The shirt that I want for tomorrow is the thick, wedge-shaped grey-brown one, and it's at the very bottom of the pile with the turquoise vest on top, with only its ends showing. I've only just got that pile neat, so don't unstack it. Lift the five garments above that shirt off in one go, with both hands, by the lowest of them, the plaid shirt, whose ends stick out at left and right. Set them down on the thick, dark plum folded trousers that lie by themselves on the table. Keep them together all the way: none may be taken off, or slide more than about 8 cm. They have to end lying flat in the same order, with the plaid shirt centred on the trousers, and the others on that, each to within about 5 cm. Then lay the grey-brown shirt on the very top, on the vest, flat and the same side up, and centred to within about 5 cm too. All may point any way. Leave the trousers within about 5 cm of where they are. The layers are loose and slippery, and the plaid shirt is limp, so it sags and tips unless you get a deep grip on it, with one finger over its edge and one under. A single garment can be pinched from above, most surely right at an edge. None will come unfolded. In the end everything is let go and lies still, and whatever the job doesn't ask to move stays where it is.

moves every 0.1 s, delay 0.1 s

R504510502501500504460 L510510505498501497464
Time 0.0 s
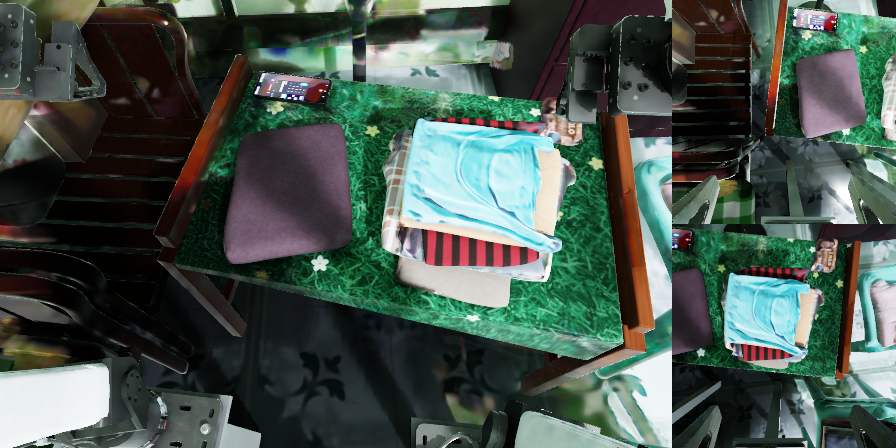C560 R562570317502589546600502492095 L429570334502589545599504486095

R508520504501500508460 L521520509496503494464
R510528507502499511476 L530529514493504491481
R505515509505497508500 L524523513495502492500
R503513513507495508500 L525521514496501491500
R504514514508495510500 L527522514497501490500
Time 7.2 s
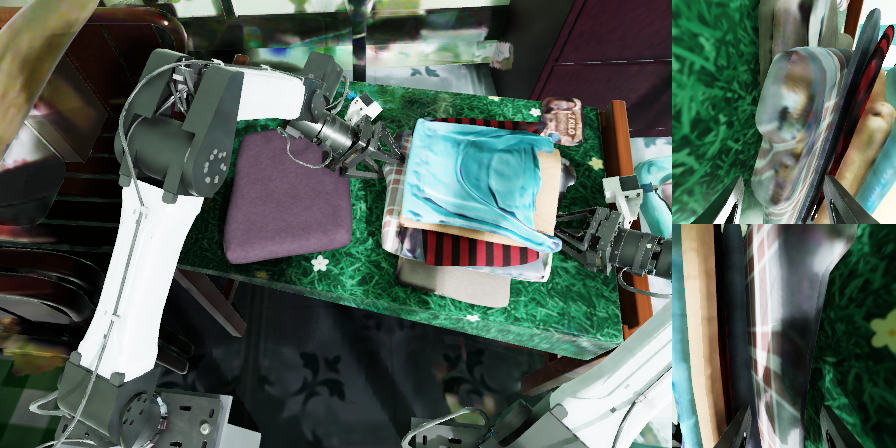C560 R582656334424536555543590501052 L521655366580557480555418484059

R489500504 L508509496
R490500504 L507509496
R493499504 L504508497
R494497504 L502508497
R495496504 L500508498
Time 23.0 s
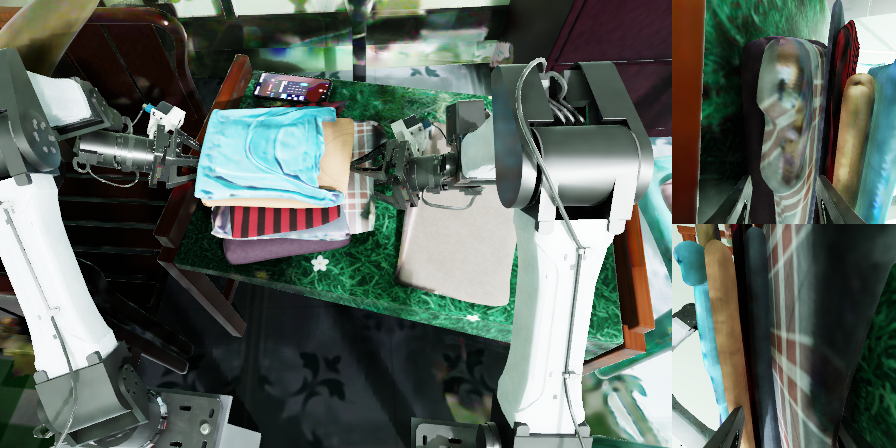C560 R505647356407530520530595497061 L440652369586550509551414496048

R515514514506506490500 L496498494495498498500
R516514514506506490500 L496497494495497497500
R515514514506506490500 L497497494495497497500
R516514514506506490500 L497496494495497497500
R515514514506506490500 L498497494495498497500
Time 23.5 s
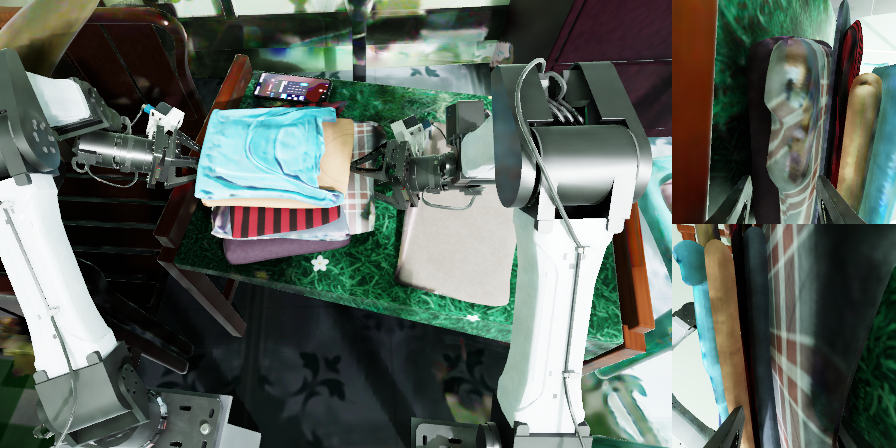C560 R505648356407530520530595498061 L439652369585551509552414497048

R513513512505506490500 L499497495496498497500
R509513509503505491500 L501497496497499498500
R506512506501504493500 L502498498
R504510503499503494500 L502498499
R503507501499502496500 L501498500
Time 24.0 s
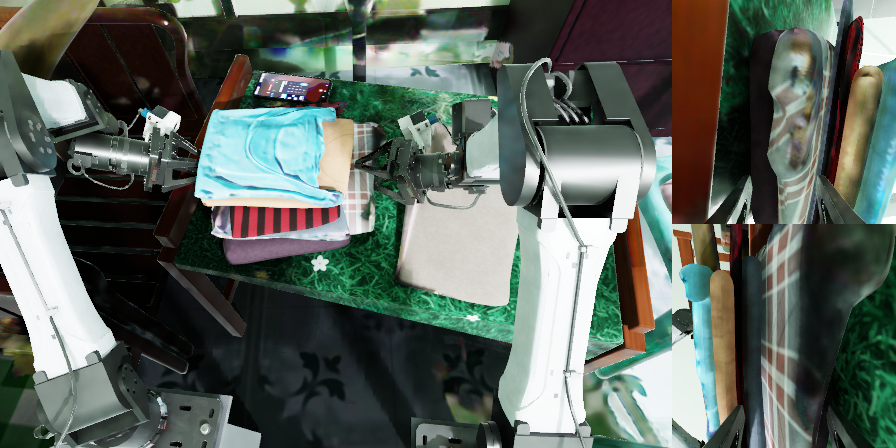C560 R508650359409534525536593503061 L438652367586550509550414500048

R501504500 L501498501
L501498501
L501499501
hold
hold
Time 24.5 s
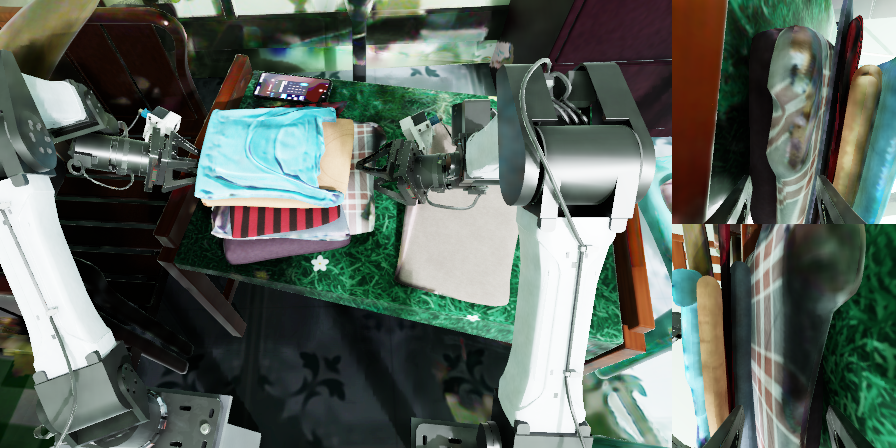C560 R509651360411536527538592502061 L438652367586550508550413501048

hold
hold
hold
hold
hold
hold
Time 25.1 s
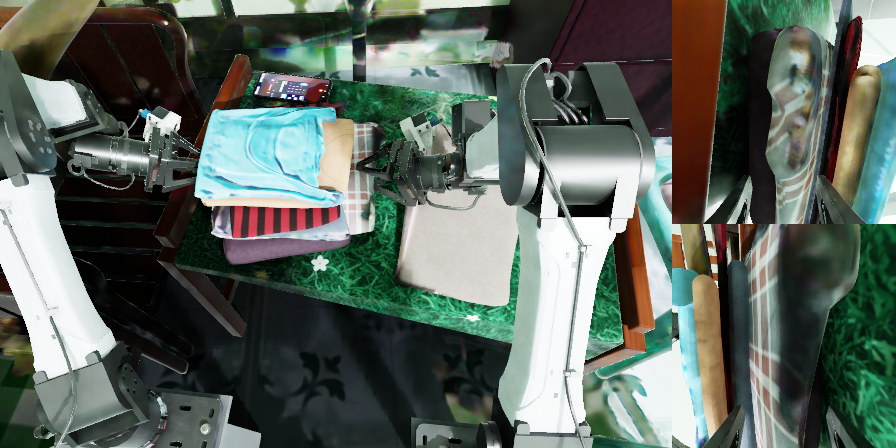C560 R509651360411537526539592501061 L438652367586549509550413501048

hold
hold
hold
R511496501500500497500 L489496500500500504500
R523494503501500493500 L478492498499500508500
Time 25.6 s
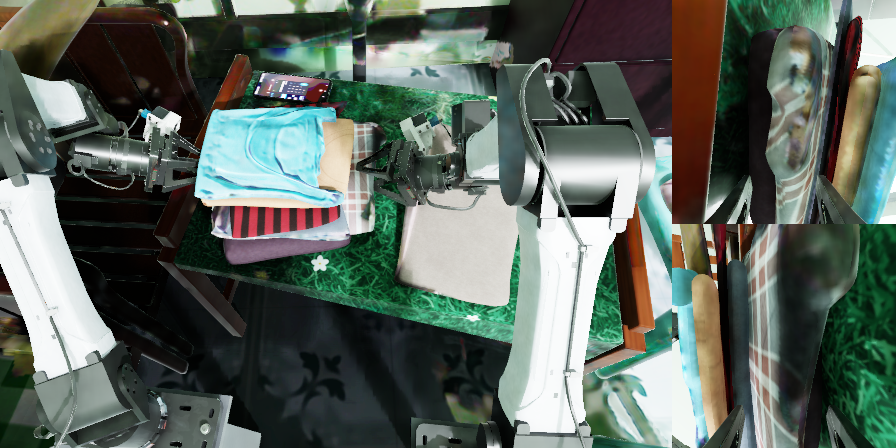C560 R509651359411537526539592501061 L438652367587549509550413501048

R533488503502502490500 L475478496501500513500
R540481503503503488500 L474464495503500517500
R534480500503503488500 L480460496504501517500
R530476498503504489500 L489456494504501517500
R526474497504504490500 L494460491503500516500
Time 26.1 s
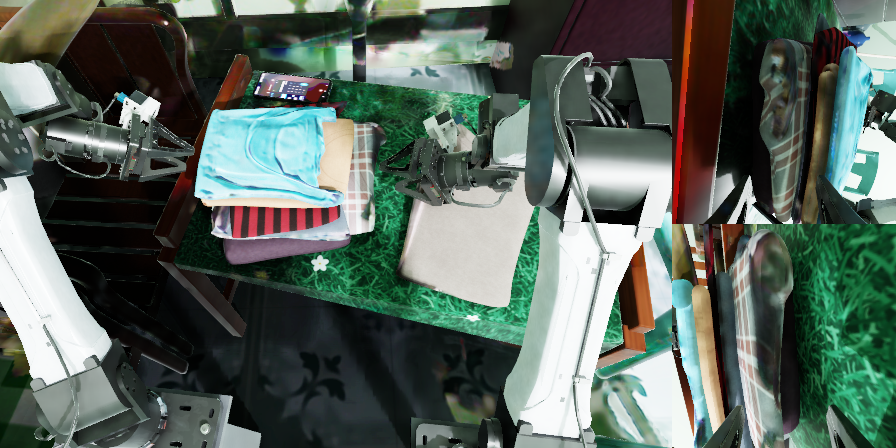C560 R520650359416546528547588497061 L432642367580559512560420498048

R527472495504504491500 L498461488501500517500
R521478494503503493500 L497471493501500514500
R523481492502504493500 L507472496503500514500
R524483489501505492500 L518474495502500514500
R528481487501506492500 L525472495503500516500
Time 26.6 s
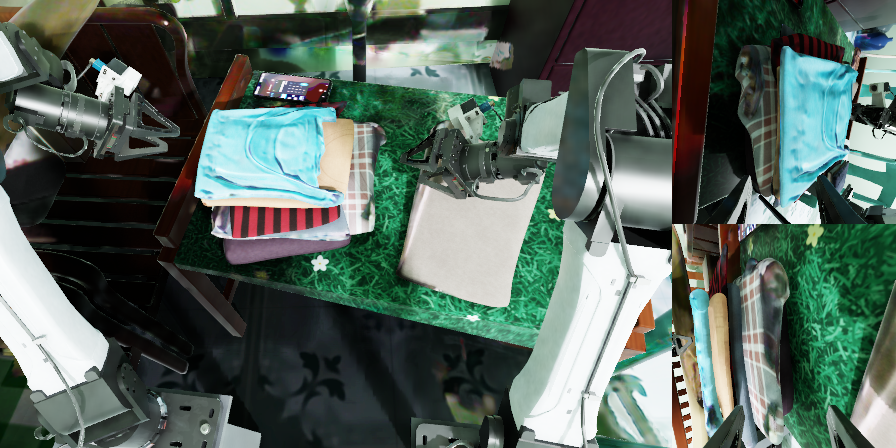C560 R529644357422553533555584495061 L432628364570569516571429496048

R528481489502506492500 L531475503505499515500
R525484490502505492500 L533484507506498514500
R521488489502504493500 L535495508505497512500
R514491492501502495500 L522501509503497510500
R514491492502502495500 L522500512505496509500
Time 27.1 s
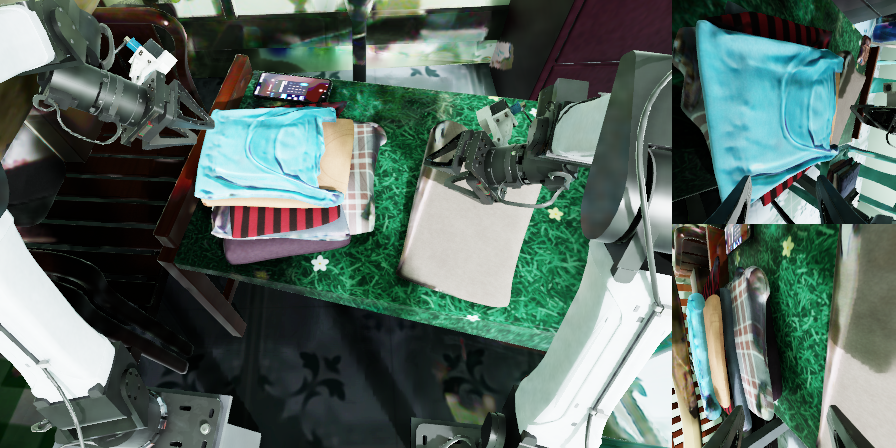C560 R538641353429559538560579490061 L448621361562577514578438493048

R515490493502502495500 L524498515506496509500
R517489492503502494500 L532497514507496509500
R514488494503502495500 L526494513507497508500
R513489493503502495500 L526494514508496507500
R513489492503502495500 L526495516508495507500
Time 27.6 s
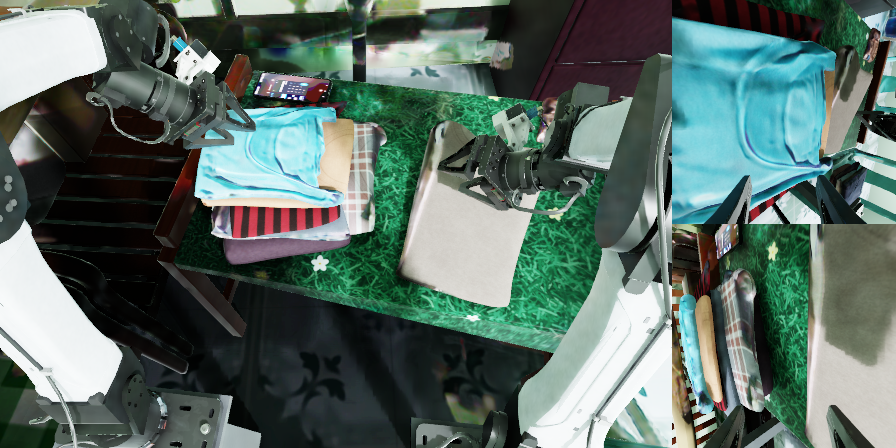C560 R543641350433562540563577487061 L462623361558580514581442492048

R516490491502503494500 L533495516508496508500
R514489494502502495500 L527494515508497507500
R514489494503502495500 L527493516508496507500
R514490493502502495500 L527493518509495507500
R517490491502503494500 L534494519509495507500
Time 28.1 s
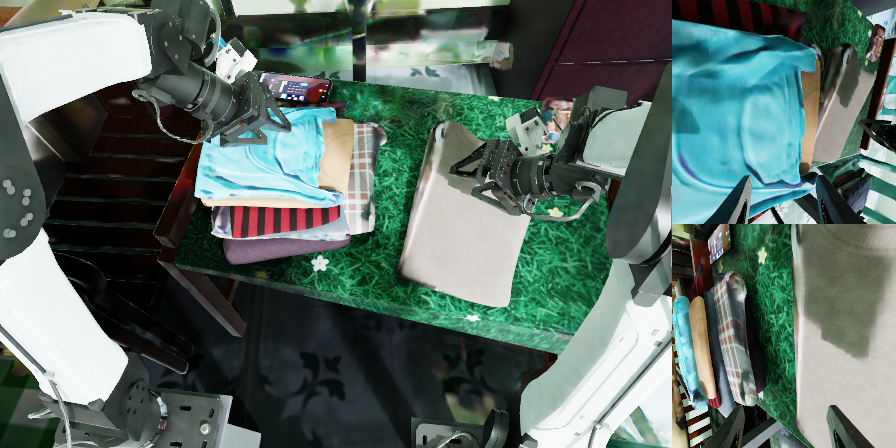C560 R547640347436565542565574485061 L475624362554583515584447492048

R514490493502502495500 L528492518509496506500
R513490492503502495500 L529492521509496506500
R514490492502502495500 L530494524510495506500
R516490490502503495500 L537496525510495506500
R514490494502502495500 L531498521508496505500
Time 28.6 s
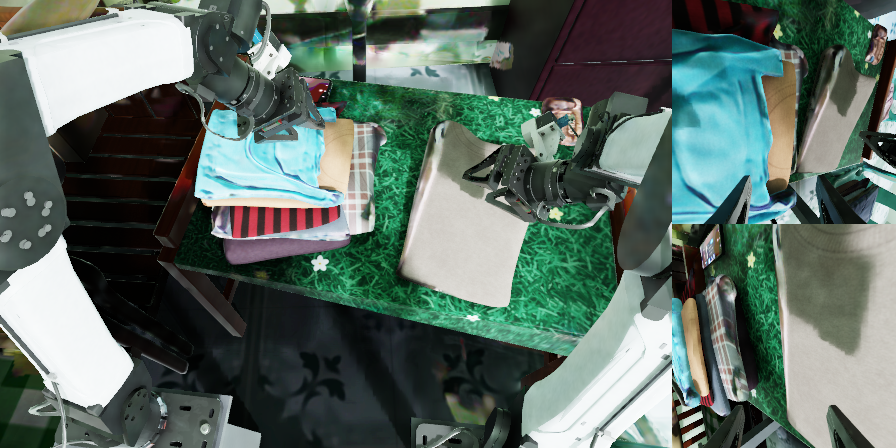C560 R552640344441567544568571482061 L488623362549585517587452491048

R513490493502502495500 L531498522508496505500
R513491492502502495500 L532497523508495506500
R516491490502503494500 L538496524509495506500
R513491492502502495500 L531497519508496505500
R514492492502502495500 L531501517508496505500
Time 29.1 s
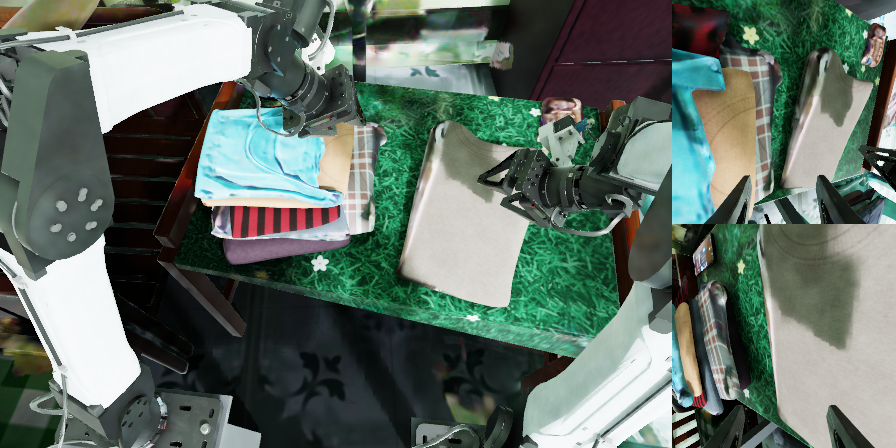C560 R558639342445569547570569479061 L503623364545587519589456489048

R516493492502501495500 L531504518507495506500
R519494489502502494500 L538506520508495506500
R515493492502501495500 L530505516507496505500
R515496492502501496500 L526513512506496504500
R517499492502500496500 L522521513506495504500
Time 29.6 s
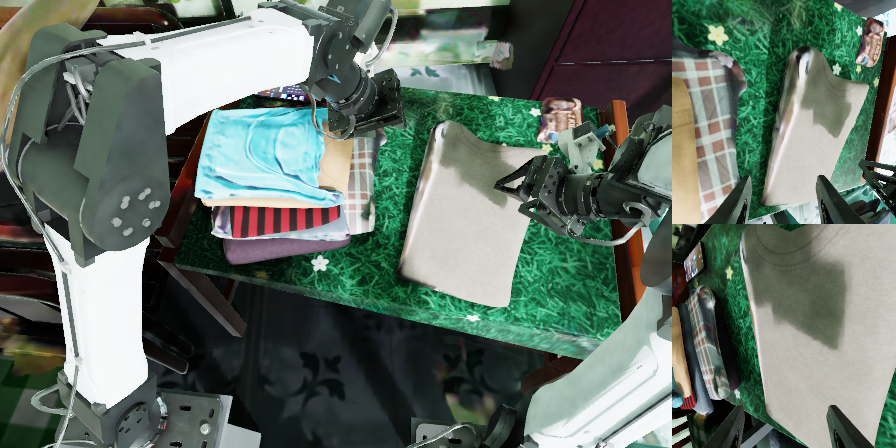C560 R563640339449571548571566477061 L517626364542588521591460487048

R521502491502500496500 L525526515507495503500
R517502492501500497500 L522520516508496502500
R513505493 L520515515508497501500
R510507495 L516510517509496499500
R510507495 L514510518509496499500
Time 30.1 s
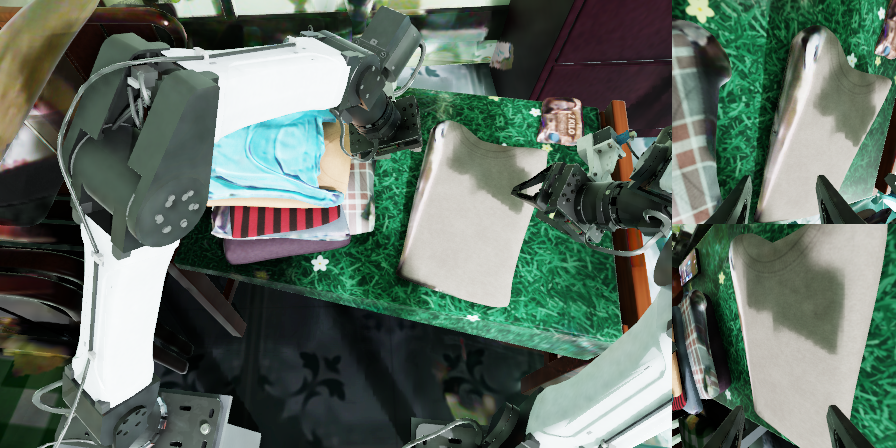C560 R569641337452572550573564477061 L523637362538590520593464489048

R511505497 L512512516509497500500
R510502499 L511514513508497501500
R509500501 L509514511507497501500
R507500500 L507513511506497501500
R507500500 L505513511506497501500
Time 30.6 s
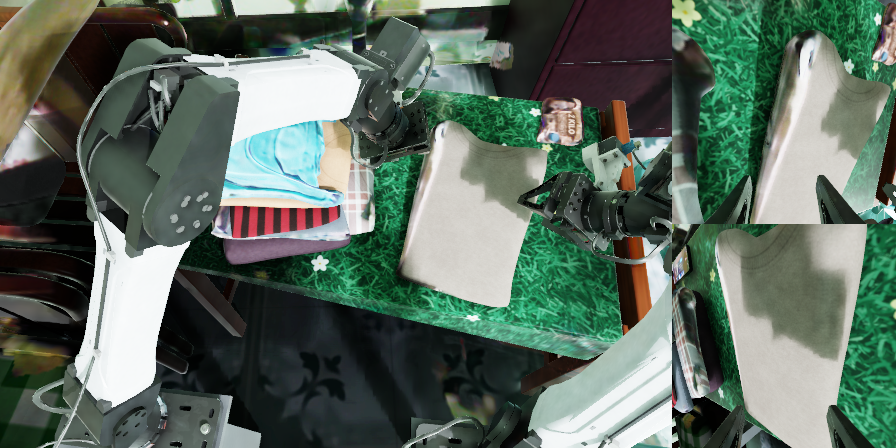C560 R572643335452572550573564477061 L526640364539589523592463489048

R507500500 L505513511506497501500
R507500500 L505513510506498501500
R505499501 L505511509506498501500
R504498501 L505508509506498502500
R502498501 L504506510506498502500
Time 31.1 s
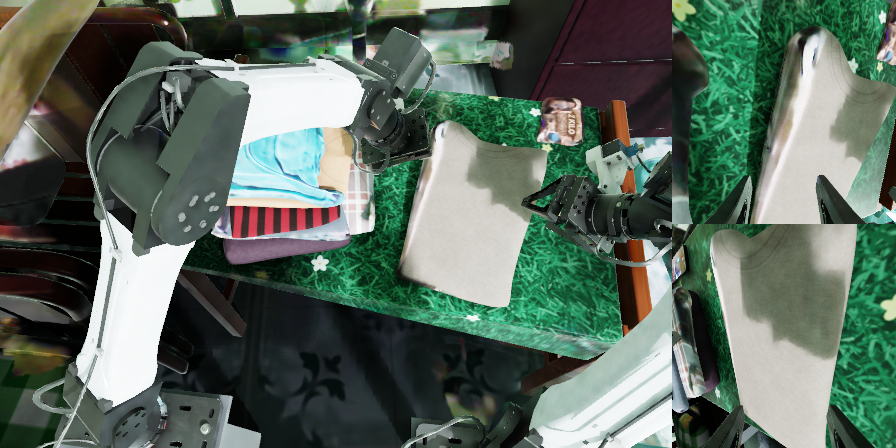C560 R574644334452573550573564477061 L527643363539589523592462489048

R503497501 L503505511506498502500
R502498501 L503504511505498501500
R502497501 L503503511506498501500
R502498501 L503502510505498501500
R501498501 L503499508504498500500
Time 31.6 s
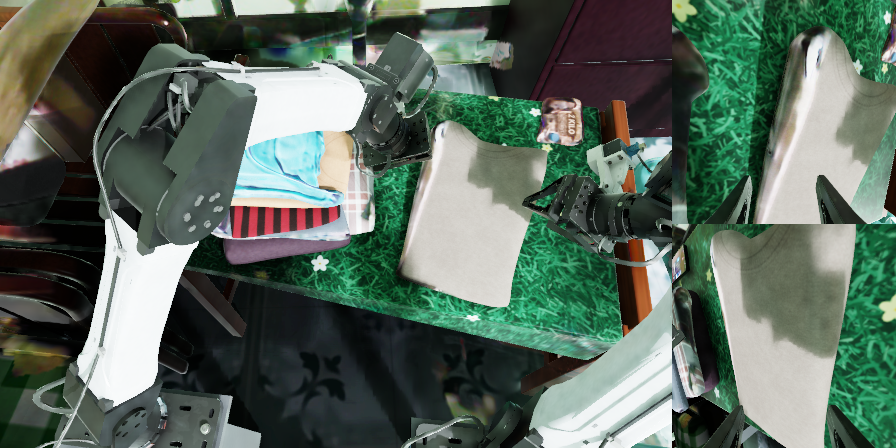C560 R574644335452573550574564477061 L527645364538589525593464489048

L502497505
L502496504
L501497503
L501497501
L501498501
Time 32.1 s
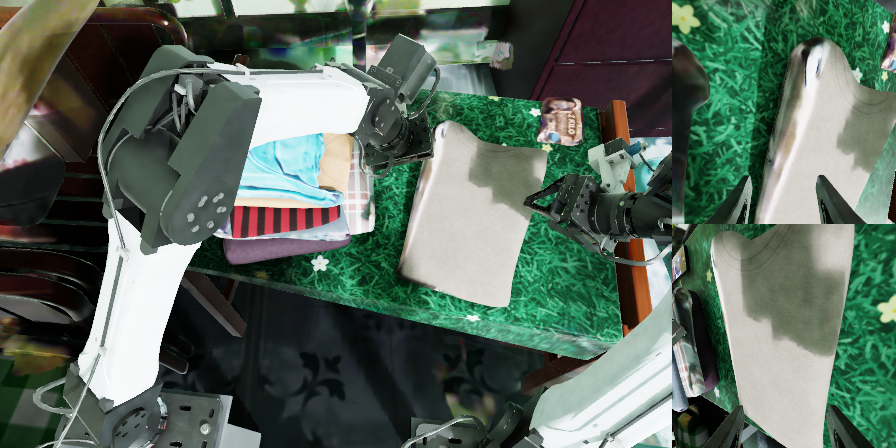C560 R575644335452573550574564477061 L528645366537588528593464489048

hold
hold
hold
hold
hold
R504506498500503500484 L508505501499506497500
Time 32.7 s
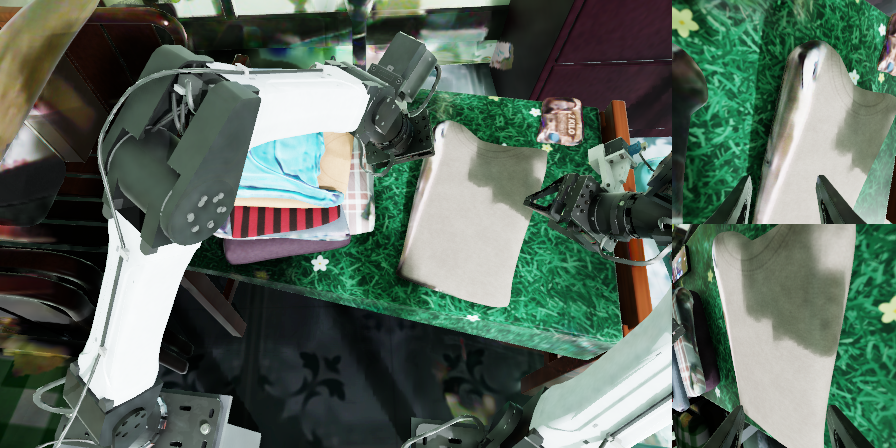C560 R574644335452572550574564478061 L528645366538588529593464489048

R508511496500507500484 L517509504499511494500
R504522497500506500491 L517519503499510495500
R498529498499505500500 L513525500500508497500
R494529501 L507525497500505498500
R495524502 L505521499501504498500
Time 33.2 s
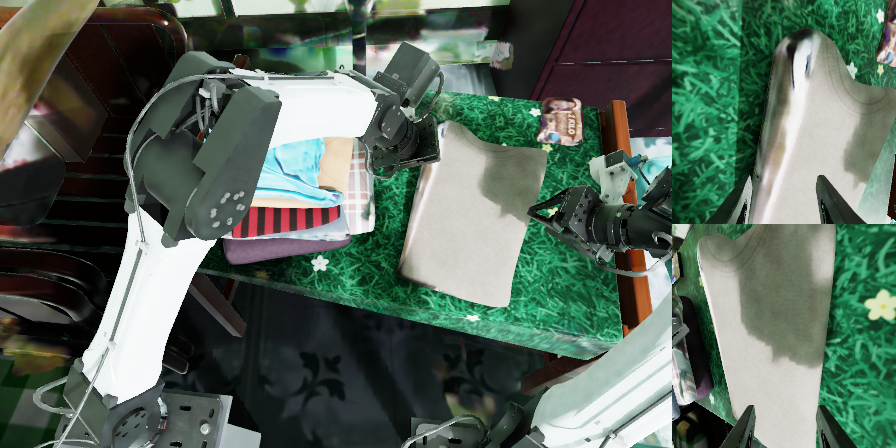C560 R576650334454572552572564474046 L533651367542587525591461484048

R495519504 L503518499501503499500
R495516504 L502518497500503500500
R494515502 L500518495500503500500
R495513501 L500517494499503500500
R494512500 L501515494
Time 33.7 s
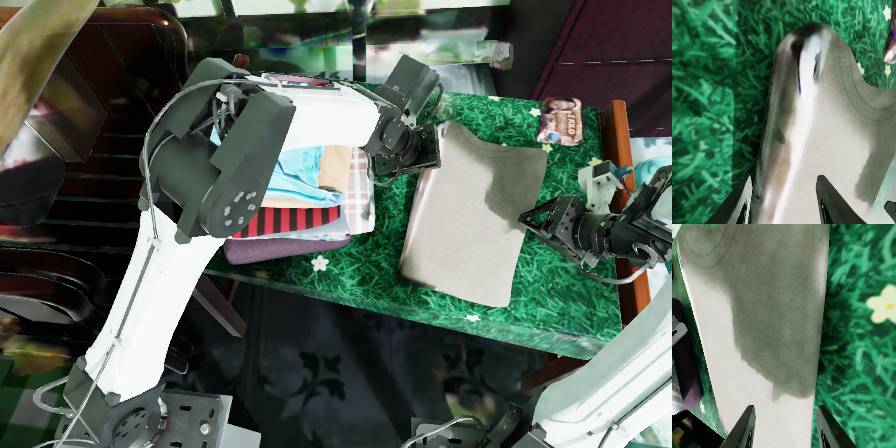C560 R575656335455572553572564474046 L534655368544586525590459484048

R493512500 L502515493499503501500
R492513500 L502516492499503501500
R492511499 L502513493
R495509498 L502509494
R496506498 L501507495
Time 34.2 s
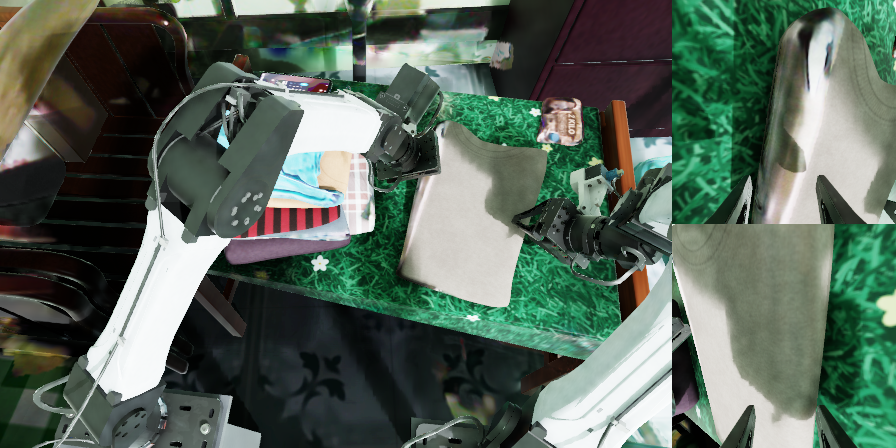C560 R573658336455571553572565475045 L535659368544586525590459483048

R497506497 L500506495
R497506497 L500506495
R496506496 L499506495
R497505497 L499506494
R499504498 L499505495
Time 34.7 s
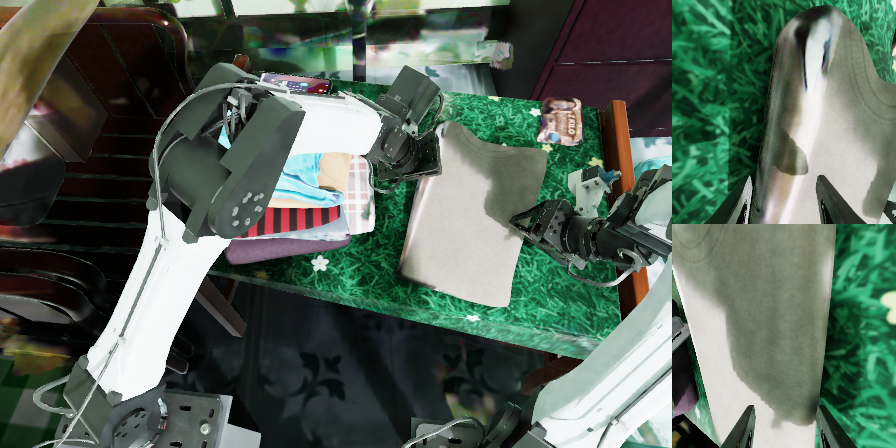C560 R572659335455572553572565474045 L535659367544586525589459482048

R501502499 L499503497
hold
hold
hold
hold
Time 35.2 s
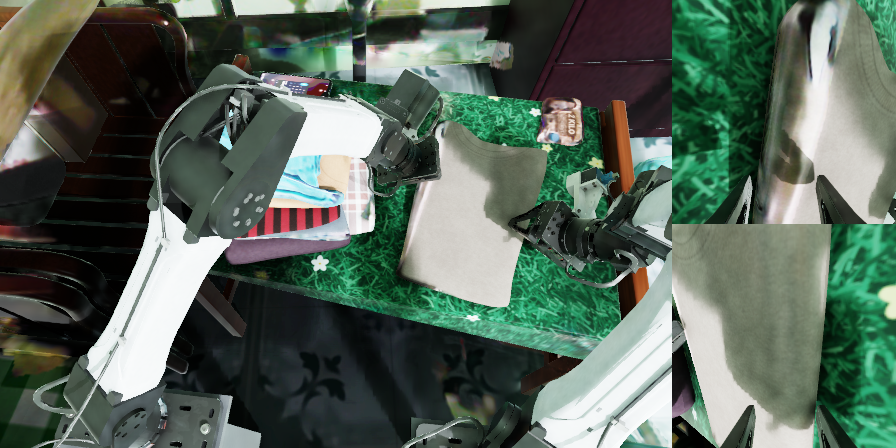C560 R572660335456573553572563473045 L535660366544587524589459481048

hold
hold
hold
hold
R500500500500500501463 L500499501500500500461
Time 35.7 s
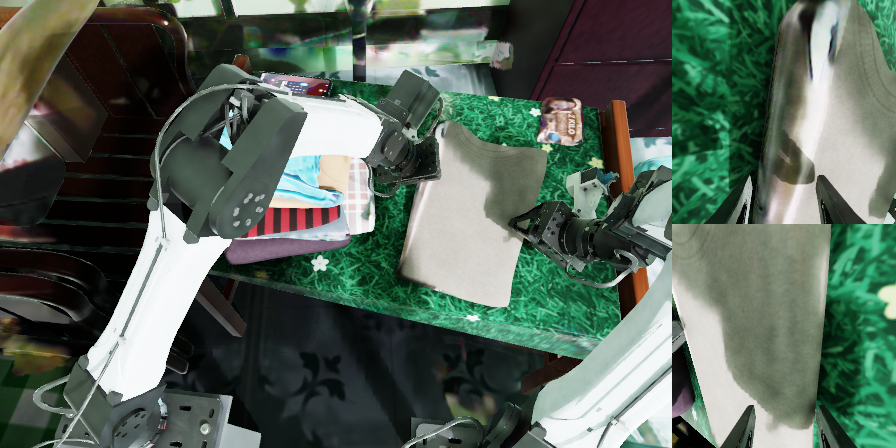C560 R572660335456573553572563473045 L535660366544587523589459481048

R500500500500500501463 L500499501500500500461
R499499500501500501481 L500499501500500500480
R495499500500499502494 L499505495498499502495
R495499500 L500504495
R495499499 L500504495
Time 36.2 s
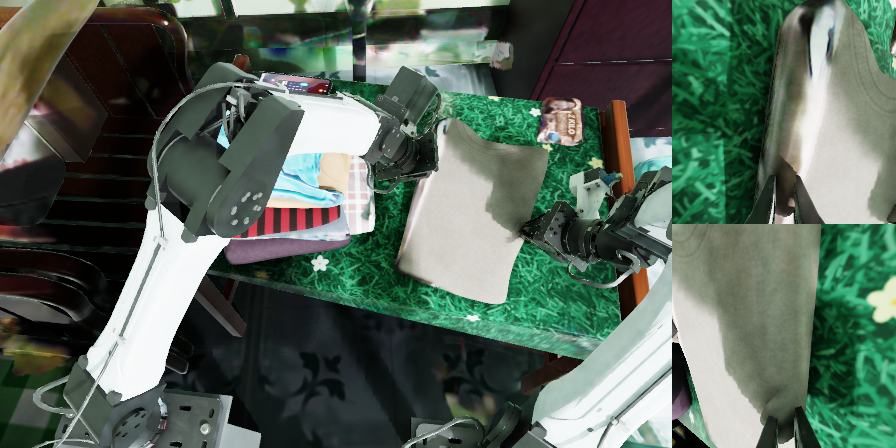C560 R574660335458573553573563472012 L535659368545586525589459480014

R495499500 L500504496
R495499499500499502506 L500504496498499501505
R496499500 L500503496
R496499500 L500503496
R496499500 L500503496
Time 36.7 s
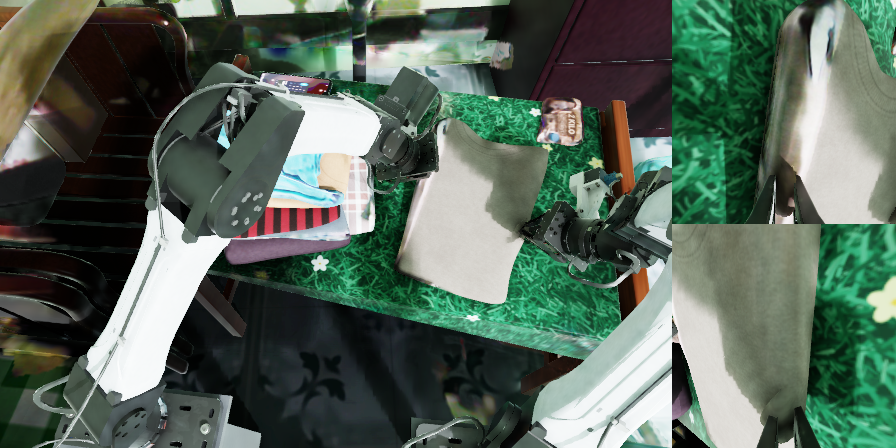C560 R574660335458573553573563472012 L535659368544586525589460480014

R496499500 L500503496
R496499500 L500503496
R497499500 L500503496
R497499500 L500503497
R497499500 L500503497
R497499500 L500502497
R497499500 L500502497
R497479500500499501490 L500482498499500499490
R497459500 L500462498
R497441500501499501489 L501443498
R498429500501499500492 L502425498
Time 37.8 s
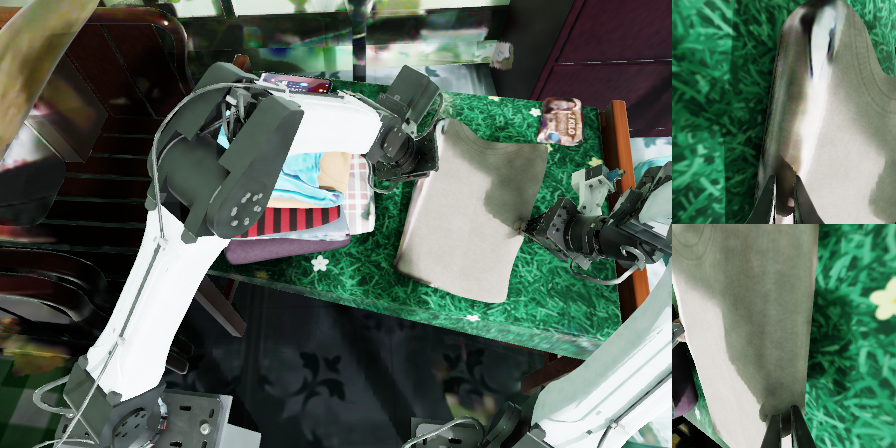C560 R573655335457573552572563472005 L533658367542588524591462482013

R499447502 L506430500502502496490
R503449500 L510416508506502493490
R511469498500502497500 L508422518510502491491
R500500500500500500500 L500500500500500500492
R500500500500500500500 L500500500500500500492
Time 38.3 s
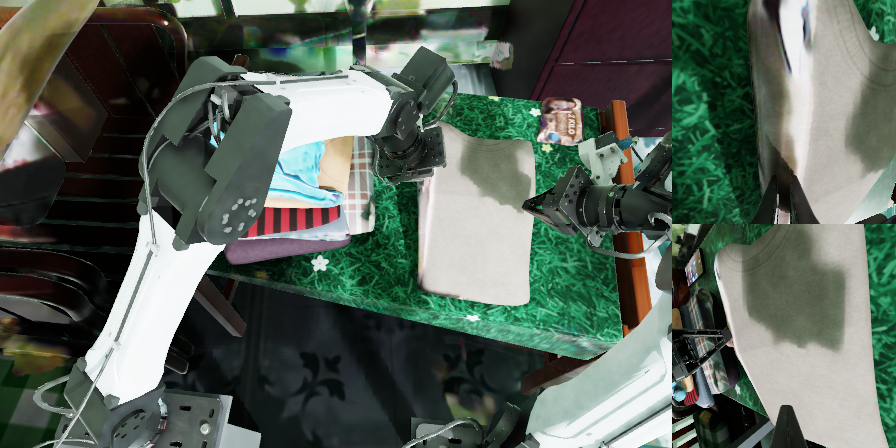C560 R568638335449570550568568474000 L533651359536592513593466487009

R503503500 L500500503
R511500500500502496500 L501489510504502498492
R516499502501503494500 L501482515506502496492
R517500502501503493500 L501482516507502496492
R518500503501503493500 L501482516507502496492
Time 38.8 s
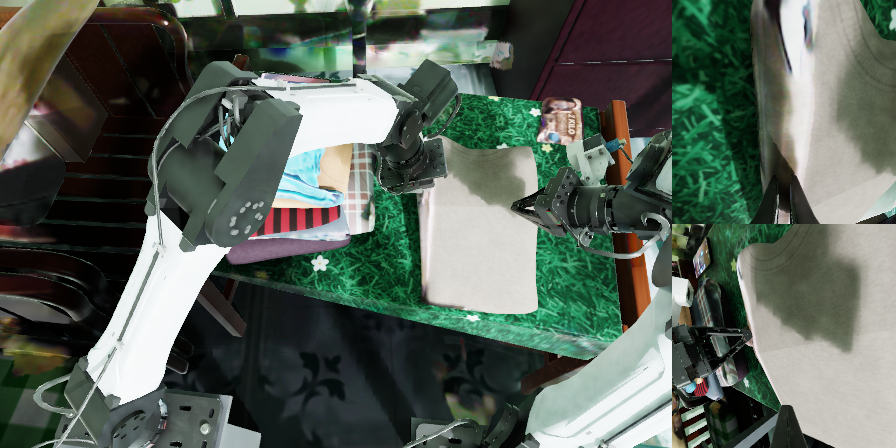C560 R564639334444568547565571475000 L533655356533594509594468491009

R518500503502503493500 L501482516507502496492
R517500503502503493500 L501483516507502496492
R528504503503499491540 L502486515510502494492
R538507502503496490540 L503489513513502492492
R531507501502495492531 L503488512512501492492
R525510497501493494507 L504487513512500492492
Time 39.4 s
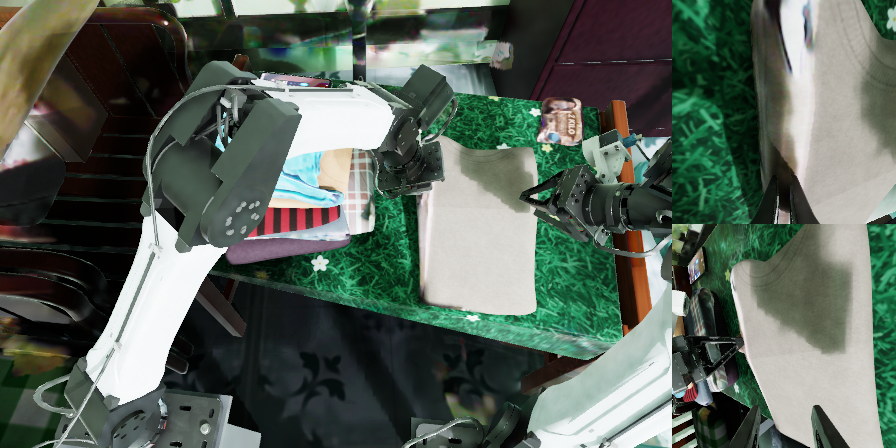C560 R572639336449570550570568477040 L532657356535593512593466488009

R518511494500491495500 L506486515513500492492
R519511495500491496500 L505487514513500492492
R515508495500494497500 L505485514512500493492
R512507494499495497500 L506484514511499494492
R509506494499495498500 L506484514511499494492
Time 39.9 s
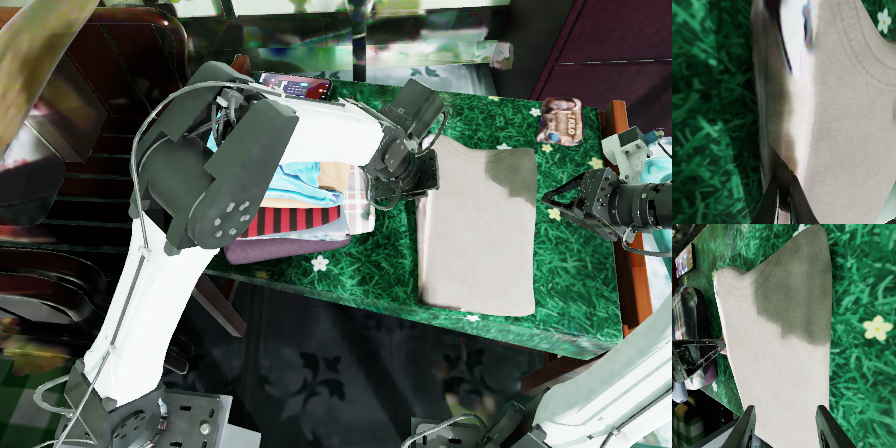C560 R580642336450571548576564485045 L532659356540590517591462484009

R510507496499495498500 L506483514510499494492
R510507495499496498500 L505483514510499494492
R509507495498496499500 L505483514510498494492
R508507495498496499500 L505482513510498494492
R508507496498496499500 L505482513510498494492
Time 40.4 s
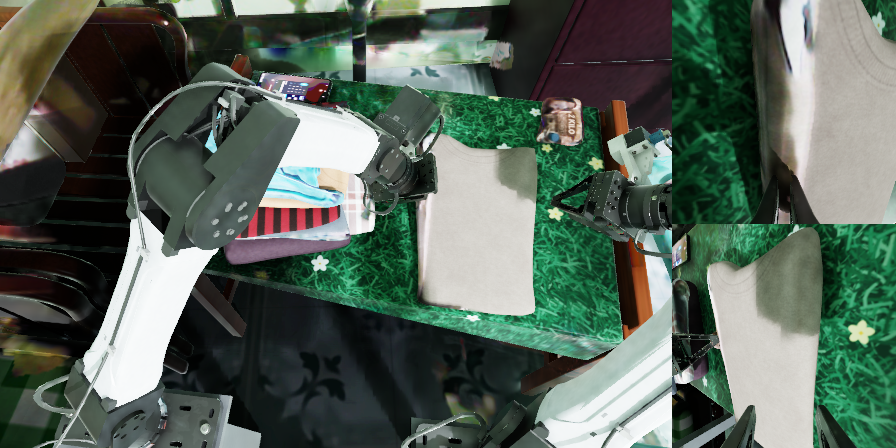C560 R584643336449572547578561489045 L532660356543588521590460482009

R506506495498497499500 L505482514510498495492
R503505495 L505482514509498495492
R501504495 L505482514508498496492
R500504495 L504482514508498496492
R500504496 L504482514508498496492
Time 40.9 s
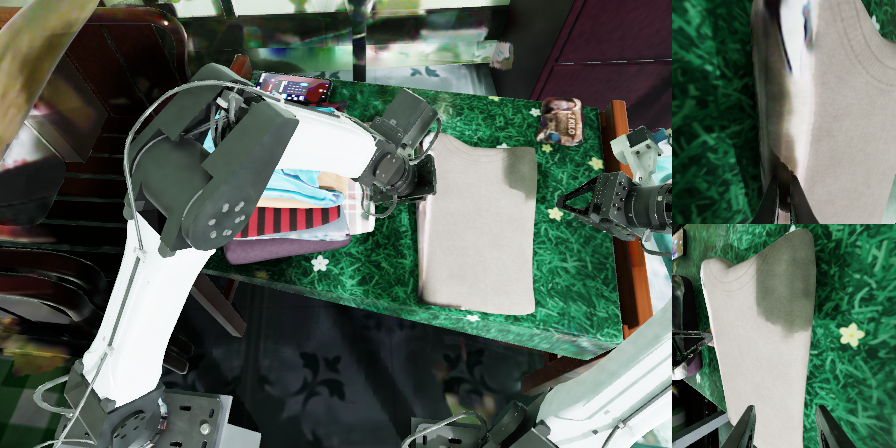C560 R586644336449573546580560492045 L532660356544587522589459481009

R500504496 L504483513507498496492
R501503497 L505484512506498497492
R500502498 L505487508504499497492
L503492504
L502496502
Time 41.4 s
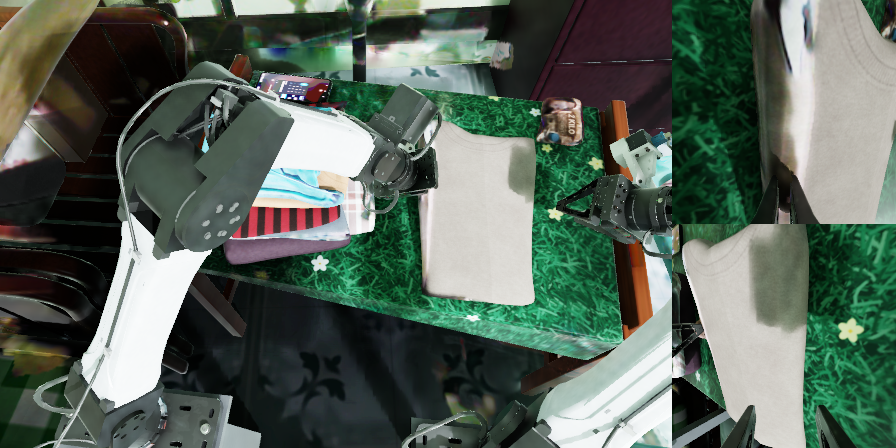C560 R586645335449574544579560491045 L533656359546584528589458480009

hold
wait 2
R494510503500500502500
R488520507499499503500
R483526510499499504500
R481526510499499504500
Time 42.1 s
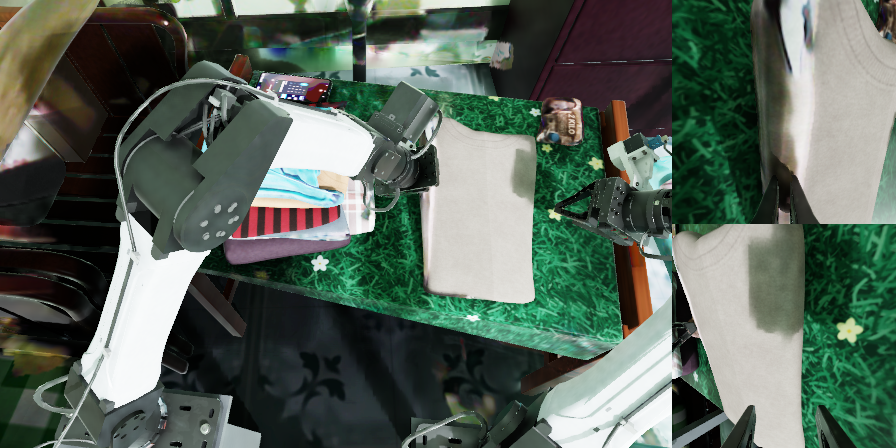C560 R586648335448574543579561490045 L534655360547584529588458480009

R481521510500499504500
R487513507501500503500
R489510506501501503500
R489509505501501503500
R487510505501501504500
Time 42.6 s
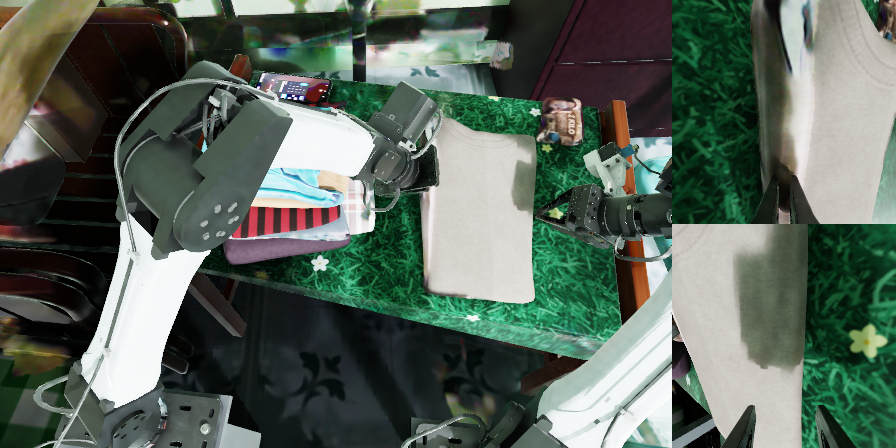C560 R582655337447574541578562491045 L534655360547584529588458480009

R486510504500501504500
R487508502500501504500
R488506503501501504500
R488506503501501503500
R487508502501501504500
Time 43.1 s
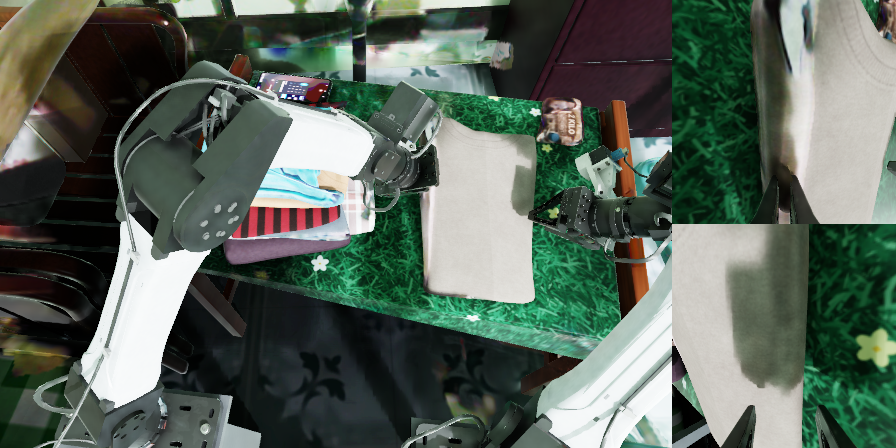C560 R580658338446574541578562491045 L534655360547584529588458480009

R487506502501501504500
R489504502501501504500
R491502502501501503500
R491500502501500503500
R491500501501500503500
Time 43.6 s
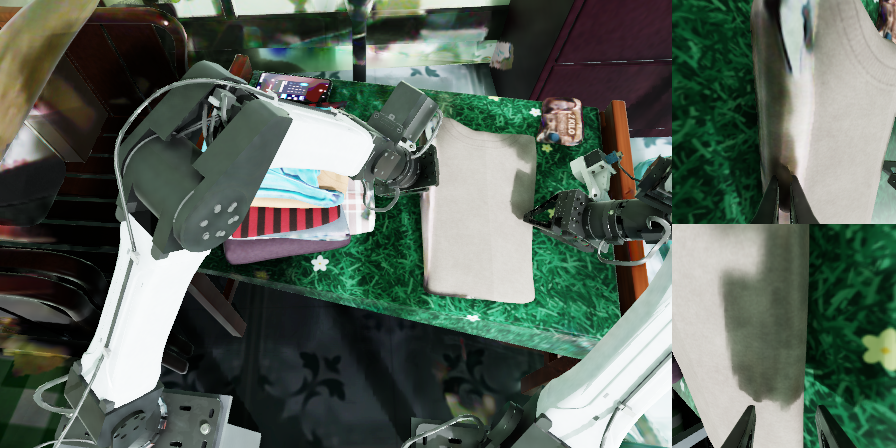C560 R579659338446574541578562490045 L534655360547584529588458480009

R492500501501500503500
R495500500
hold
hold
hold
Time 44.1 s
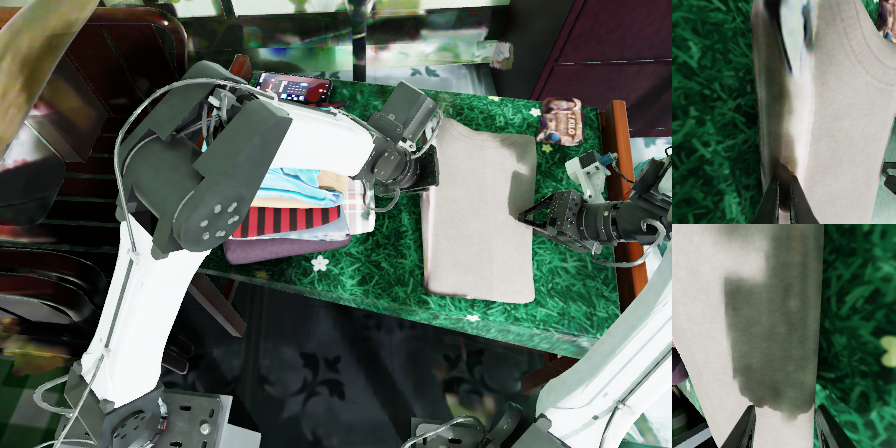C560 R577660338444572542576564490045 L534655360547584529588458480009

hold
hold
R500500499499500500463
R500500500499500500463
R499499500500500501481
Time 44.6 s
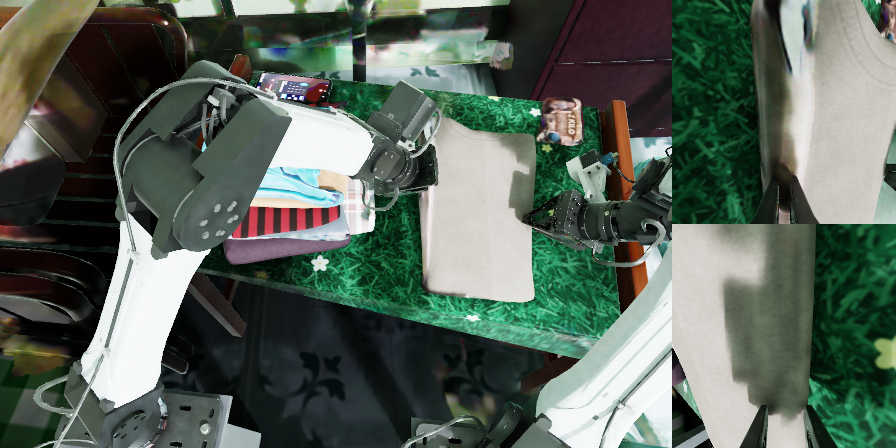C560 R577660339445572542577564491025 L533655360546584529589458481009

R499499499499500501486 L503500499
R498500499499500501486 L503500498
R499500499499500501486
hold
hold
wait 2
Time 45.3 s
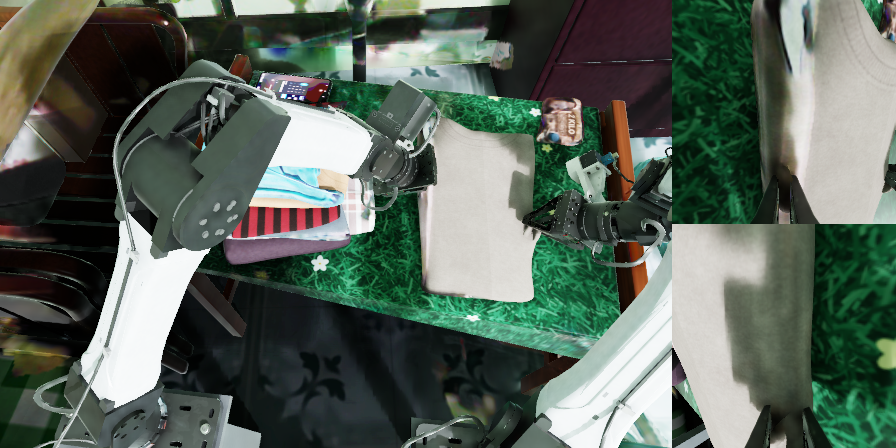C560 R577660339445572542576564491023 L533655360546584529589458481009

hold
hold
hold
hold
hold
R500498500500500500521
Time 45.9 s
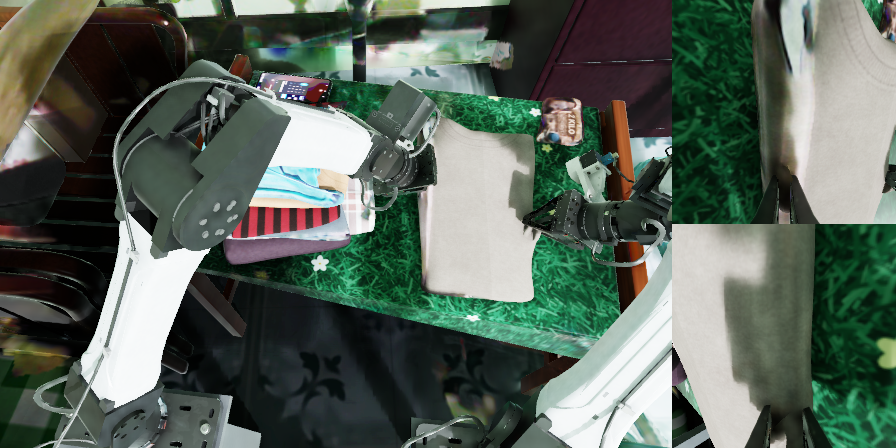C560 R577660339445572542576564490023 L533655360546584529589458481009

R499496500500500500521
R500496500500500500516
R503497503
R503497503 L498501501
R503497504502500498500 L498501501
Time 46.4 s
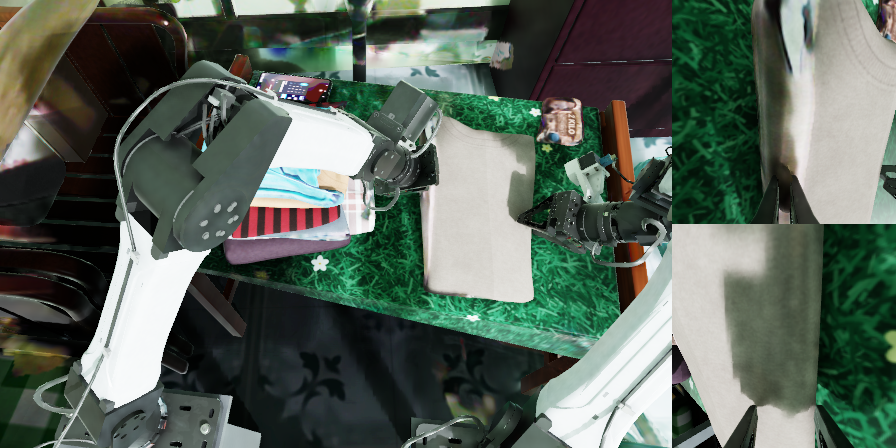C560 R576660338443572541575566489043 L534655360547583529588457480009

R503497504502500498500 L498501501
R503497504502500498500 L498501501
R503497503502500498500 L498501501
R503497503502500498500 L498501501
R503497503
R503497503
R503497503
R503497503
R503498503
R502497502
R502498502
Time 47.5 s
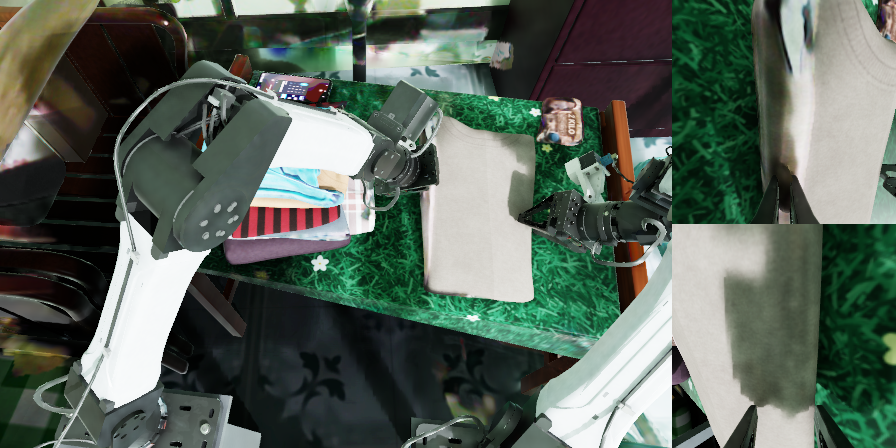C560 R576660338444572541575565490043 L534655360547583529588457480009

R501498501
hold
hold
hold
hold
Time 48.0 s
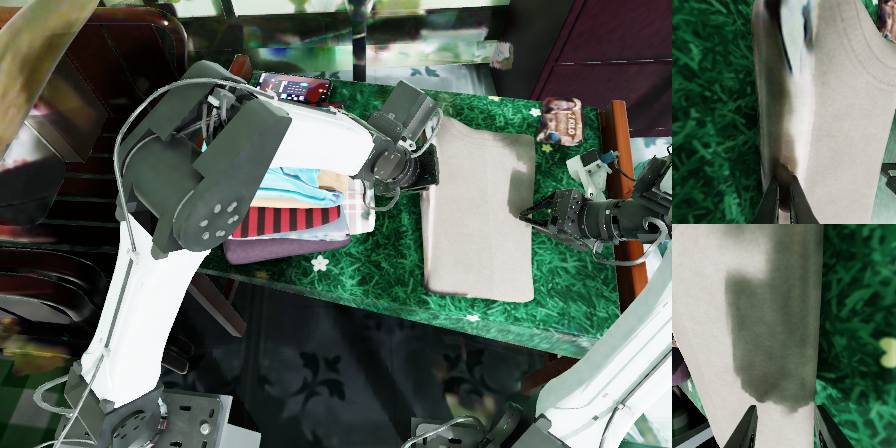C560 R577659339444572542576565490043 L534655360547583529588457480009

hold
R500500499500500500466
R500501499500500500466
R497499499500500502481 L501500498
R496499498499500502486 L501500498
R496499498499500502487
